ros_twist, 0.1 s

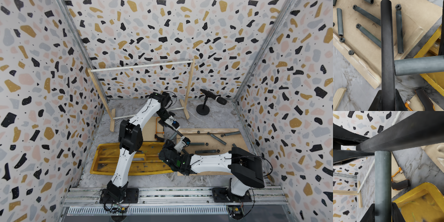R 259 36 141, 90 17 -40, -25 -55 -80, 19. L 344 8 164, -26 -51 -82, -64 73 -25, 15. Camera -125 66 894, 64 -2 -77, -1 -100 1

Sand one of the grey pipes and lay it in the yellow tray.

right_twist: {linear: {x: 0.000, y: 0.000, z: 0.000}, angular: {x: 0.00, y: 0.00, z: 0.00}}
right_gripper: {position: 0.000}
left_twist: {linear: {x: -0.014, y: -0.012, z: 0.001}, angular: {x: -0.01, y: 0.00, z: -0.04}}
left_gripper: {position: 0.000}
